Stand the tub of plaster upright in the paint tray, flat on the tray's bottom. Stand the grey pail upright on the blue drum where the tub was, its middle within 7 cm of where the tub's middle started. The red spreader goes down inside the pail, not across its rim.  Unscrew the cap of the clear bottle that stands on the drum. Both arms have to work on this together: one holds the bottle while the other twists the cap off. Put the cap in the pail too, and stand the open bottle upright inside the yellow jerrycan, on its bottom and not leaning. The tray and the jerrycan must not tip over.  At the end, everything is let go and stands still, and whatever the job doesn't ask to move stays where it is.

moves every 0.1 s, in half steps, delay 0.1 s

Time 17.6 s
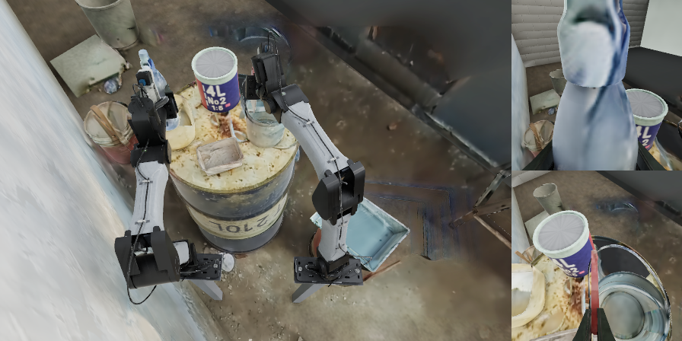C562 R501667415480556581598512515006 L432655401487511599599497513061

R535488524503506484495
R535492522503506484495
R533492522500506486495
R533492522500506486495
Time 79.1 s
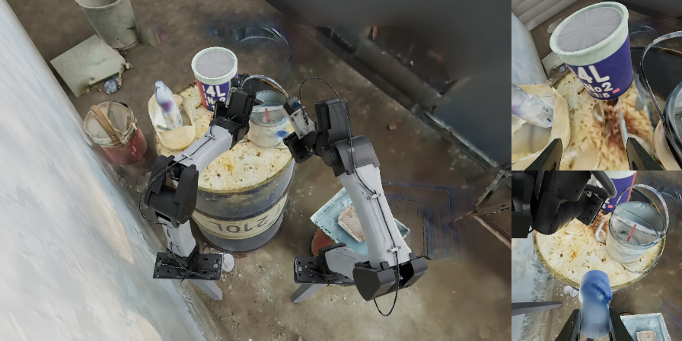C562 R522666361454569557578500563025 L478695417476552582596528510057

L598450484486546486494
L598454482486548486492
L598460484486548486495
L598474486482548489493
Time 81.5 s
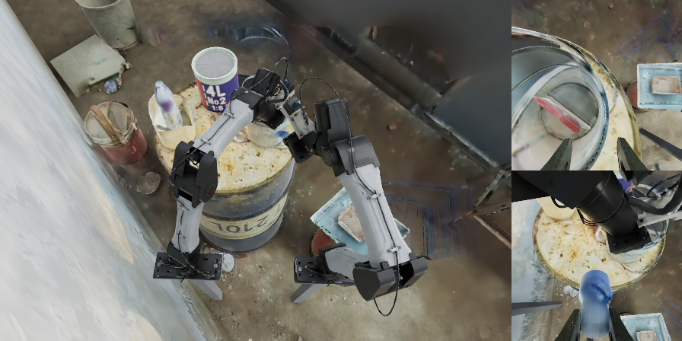C562 R522666361454569557578500563025 L521701407540582540572499431042

L512492502
L508496499
L504500499
hold
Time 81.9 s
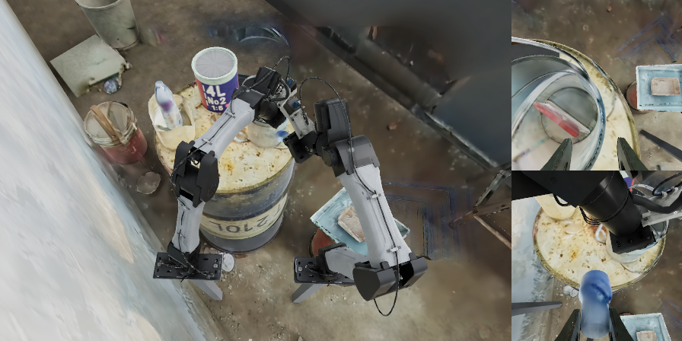C562 R522666361454569557578500563025 L523700407541582541571500430042

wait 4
L513518508
L527536519500498500500
L536552524
L538558527
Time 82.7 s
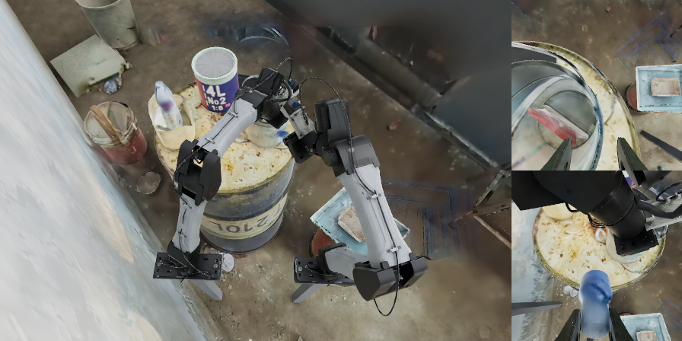C562 R522666361454569557578500563025 L526703408541582540570500429042

L525540522500492500500
L513520520502492498500
L501502516504492499500
L498494514504492499500
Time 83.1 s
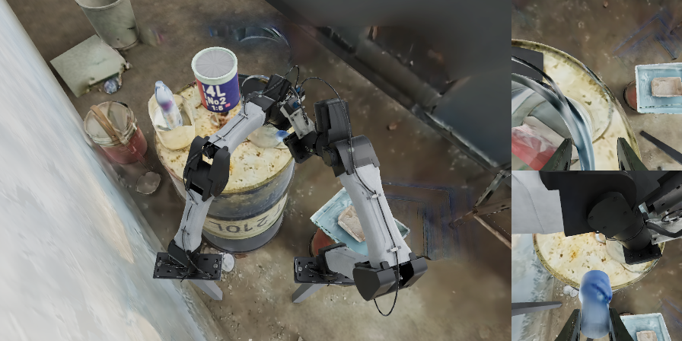C562 R522666361454569557578500563025 L530711410541583538569499428042

L496496512502492498486
L496496510502492498486
L496498510502492498482
L497498508500494498488
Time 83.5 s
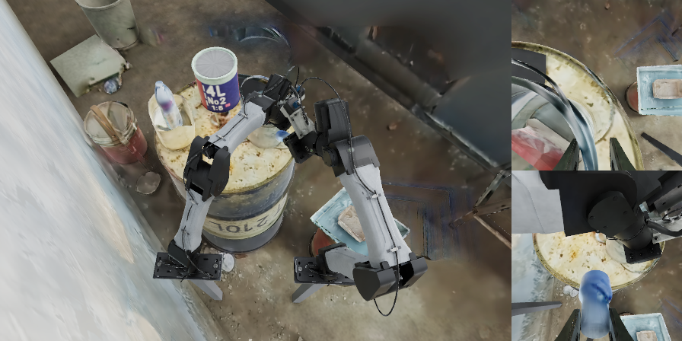C562 R522666361454569557578500563025 L530711411541582540570500429025

L499500504500496498488
L502500502500498498494
L502500500500500498492
L500502500500500500492
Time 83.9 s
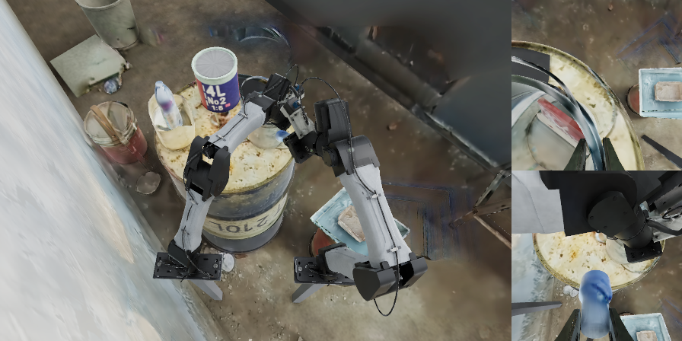C562 R522666361454569557578500563025 L530710412540582541572500430016

hold
hold
L500502500500500500484
hold
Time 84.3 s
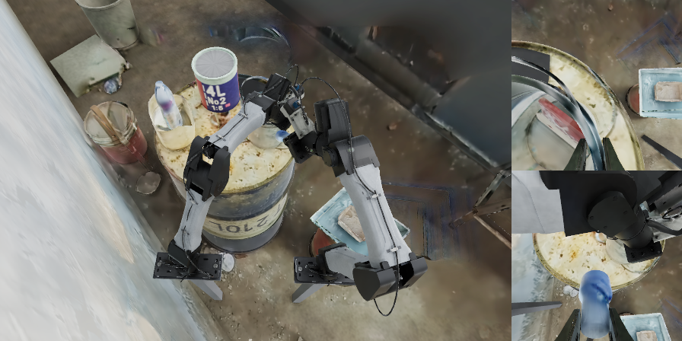C562 R522666361454569557578500563025 L530710412540582541572500430016

hold
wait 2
L500456500
L500410500
L502410502
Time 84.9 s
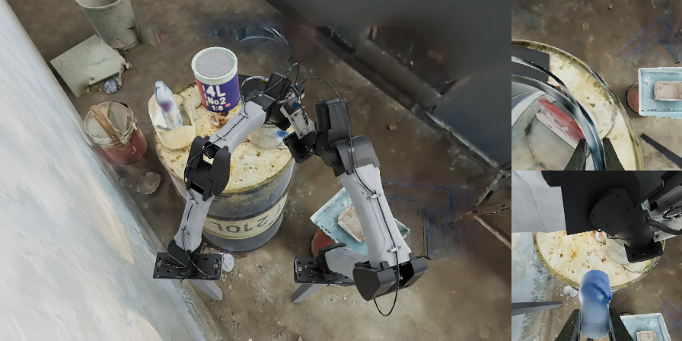C562 R522666361454569557578500563025 L530710411539584539572499430016

L506420513513500494490
L502438512515500494490
L497454506511500498490
L497456506510500500490
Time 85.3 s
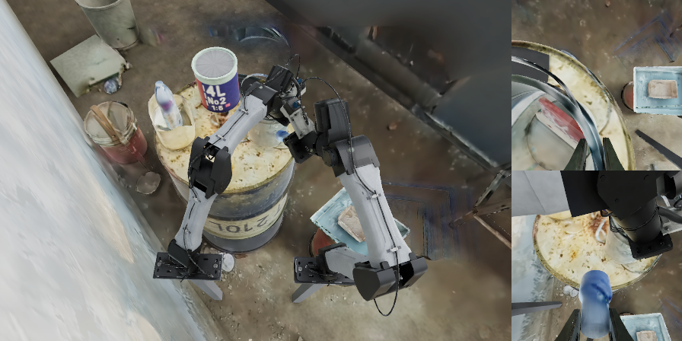C562 R522666361454569557578500563025 L530705411540584537572497431016

L497456508510500500490
L497460508510500500490
L497472506508502499490
L496484501
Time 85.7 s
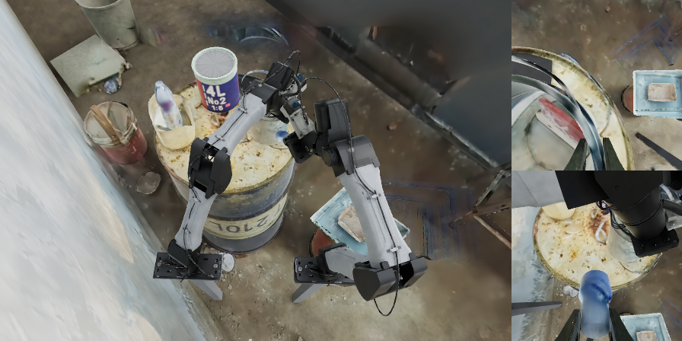C562 R522666361454569557578500563025 L531701412541583539572497431016

L494486501
L496486501
L496486501
L496486501
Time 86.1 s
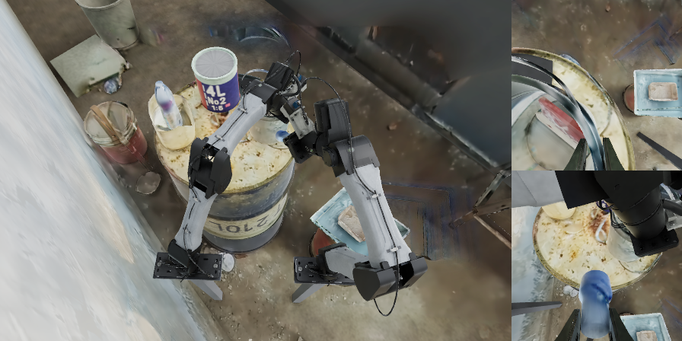C562 R522666361454569557578500563025 L531701412540583539571498430016

L498488500
L498488500
L498488500
L498488500
L498488500
L500490498
L500490498
L500490498
L498490500
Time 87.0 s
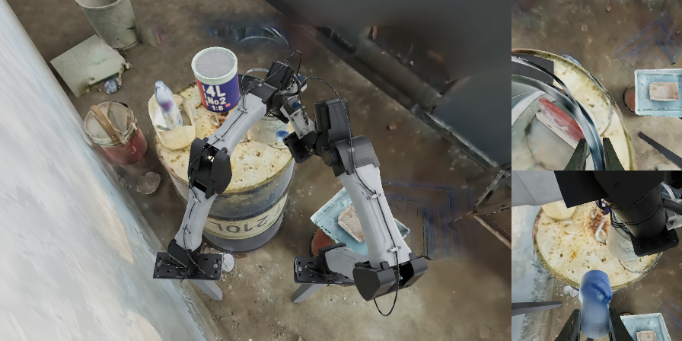C562 R522666361454569557578500563025 L531701412540583540571499430016

L500494500
hold
hold
hold
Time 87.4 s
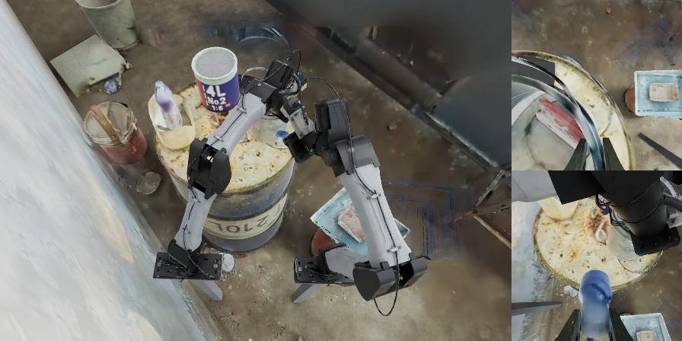C562 R522666361454569557578500563025 L531699412541582540571499430016

L479502482498504502490
L459500465495510503490
L442504446493516505490
L434508444493518503490
L436520445491520503490
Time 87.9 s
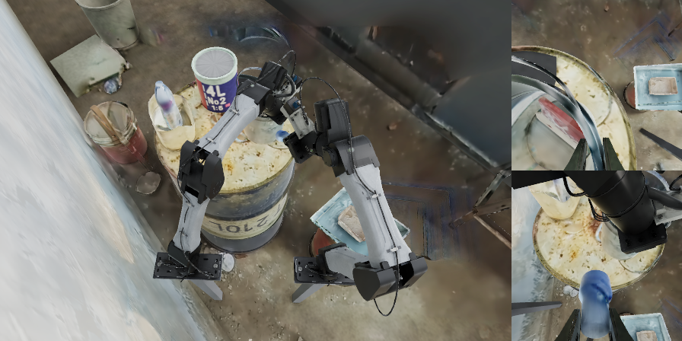C562 R522666361454569557578500563025 L524696407541582539569500427016

L441530441489522502490
L445536438489524502490
L448536437490526500490
L447532439492526499490
